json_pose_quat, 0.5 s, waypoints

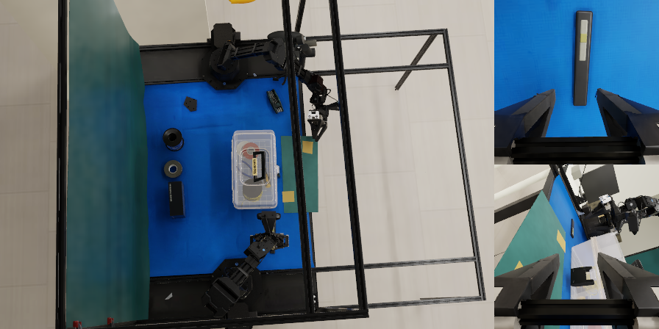R -364 -107 93, 15 99 -2, 36 -4 93, 38. L -146 304 70, -8 -16 -98, -100 6 8, 40. Camera -38 548 2556, -1 -22 -98, -100 6 0
{"right": {"position": [-0.364, -0.107, 0.093], "rotation": [0.076, -0.185, -0.688, -0.697], "gripper": 0.038}, "left": {"position": [-0.146, 0.304, 0.070], "rotation": [0.084, 0.686, -0.723, 0.028], "gripper": 0.040}}

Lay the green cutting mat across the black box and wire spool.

{"right": {"position": [-0.402, -0.075, 0.011], "rotation": [-0.134, -0.125, -0.701, -0.690], "gripper": 0.036}, "left": {"position": [-0.148, 0.306, 0.070], "rotation": [0.036, 0.666, -0.743, 0.047]}}
